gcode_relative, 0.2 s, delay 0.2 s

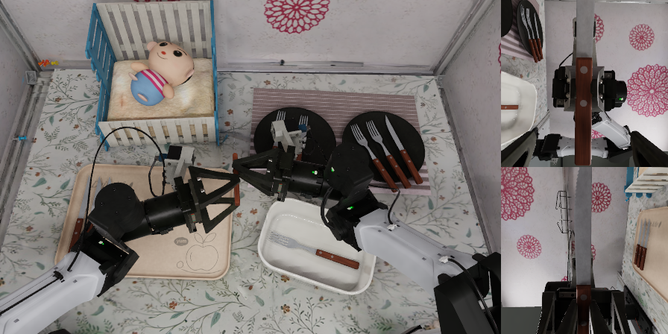R 315 -1 250, 20 98 -1, -1 0 -100, 13. L 265 14 251, 32 -95 -2, 2 -1 100, 92. Camera 5 0 858, 45 -3 -89, -1 -100 3

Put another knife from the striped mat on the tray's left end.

T1 G91 G1 X-0.1 Y0.0 Z-0.3 A0.0 B0.0 C0.0 S0.0
T2 G91 G1 X0.0 Y0.0 Z0.4 A0.0 B0.0 C0.0 S49.5
